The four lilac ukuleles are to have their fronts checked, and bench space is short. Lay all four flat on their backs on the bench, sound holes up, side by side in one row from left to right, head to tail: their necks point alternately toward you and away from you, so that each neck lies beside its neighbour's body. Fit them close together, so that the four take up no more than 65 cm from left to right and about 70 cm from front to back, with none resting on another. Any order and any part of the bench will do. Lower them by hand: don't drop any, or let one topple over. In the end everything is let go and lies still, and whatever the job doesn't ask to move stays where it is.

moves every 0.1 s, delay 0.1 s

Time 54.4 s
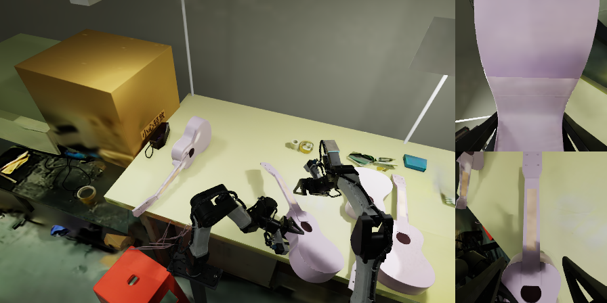C545 R577747433451582529587542526088 L572764389590535473460590484068

R502502504499501501500 L501505506500497503490
R502502503 L501504506500497503490
R501503503 L501504505500497503490
R501503503 L501504505500497503490
R501503503 L501504505500497503490
R501503503 L501504505500497503490
R500503503 L501504505500497503490
R500503502 L501504505500497503490
R500503502 L501504505500497503490
R500503503 L501504504500497503490
R500503503 L500504504500497503490
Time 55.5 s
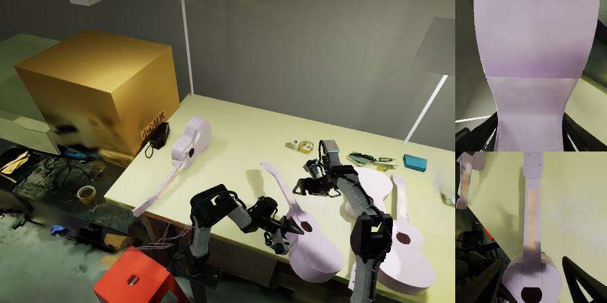C545 R577747433451582529587542526088 L572764389590535473460590484068

R500503502 L500504504500497503490
R500503502 L500504504500497503490
R500503502 L500504504500497503490
R494509505502501500500 L500504504500498502490
R489515508505503500500 L500503504500498502490
R483529509506504500500 L500503503
R477535509506504500500 L500502502
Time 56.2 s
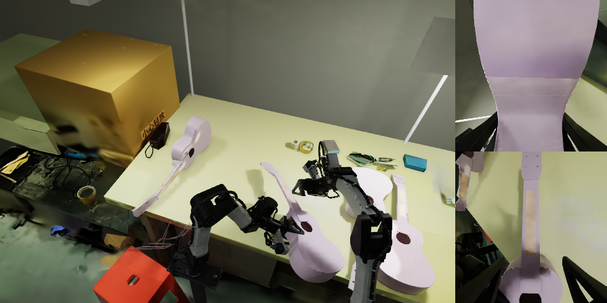C545 R576753434452582531587542525088 L572764389590535473460590484067

R474541511506503500500 L500502502
R474546514506503500500 L500502502500499501490
R479545513504503499500 L500502502
R483545512502503499500 L500501501
